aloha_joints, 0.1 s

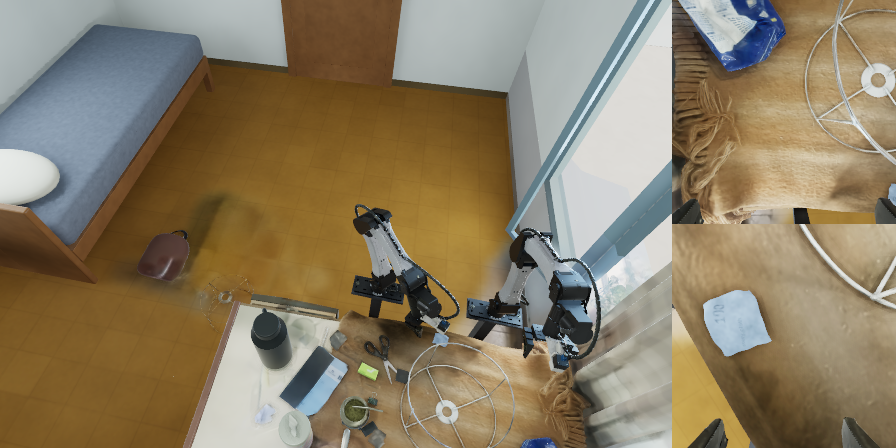R joints 47 61 36 -39 -4 -13, 160 -43 79, 25 36 -90, 87 -49 4, 64. L joints 13 76 97 -84 6 12, 270 275 305, 47 0 -88, 0 -100 -1, 93. Camera 787 -227 1500, -58 -13 -81, -22 97 0
[0.229, 1.322, 1.699, -1.463, 0.102, 0.205, 1.00, 0.822, 1.071, 0.624, -0.673, -0.063, -0.231, 0.69]

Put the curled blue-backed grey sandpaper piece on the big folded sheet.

[0.229, 1.322, 1.699, -1.463, 0.102, 0.205, 1.00, 0.868, 1.183, 0.668, -0.636, -0.095, -0.288, 0.68]
